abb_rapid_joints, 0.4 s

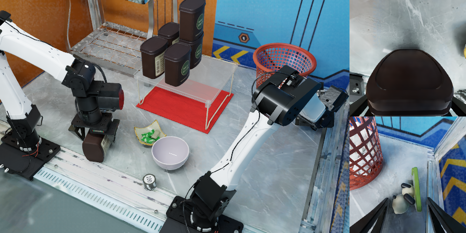R joints -26 130 82 6 -24 -32, 536 -494 22, 78 6 -63, 20 -97 15, 75. L joints -69 83 50 -56 -2 -85, 87 93 55, 3 -1 -100, 27 -96 2, 95. Camera -437 -434 807, 66 32 -68, 44 -90 0
T_ROB_R: MoveAbsJ [-26.5,130.5,81.6,5.8,-23.9,-31.6], vmax, fine, tool0;
T_ROB_R: g_MoveTo 75.0;
T_ROB_L: MoveAbsJ [-69.1,82.7,50.0,-56.2,-1.7,-85.2], vmax, fine, tool0;
T_ROB_L: g_MoveTo 94.5;

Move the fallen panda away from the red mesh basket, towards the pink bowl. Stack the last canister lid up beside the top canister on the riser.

T_ROB_R: MoveAbsJ [-26.1,130.6,81.7,6.1,-23.1,-31.4], vmax, fine, tool0;
T_ROB_R: g_MoveTo 70.4;
T_ROB_L: MoveAbsJ [-69.1,82.8,50.0,-56.1,-1.7,-85.2], vmax, fine, tool0;
T_ROB_L: g_MoveTo 90.9;
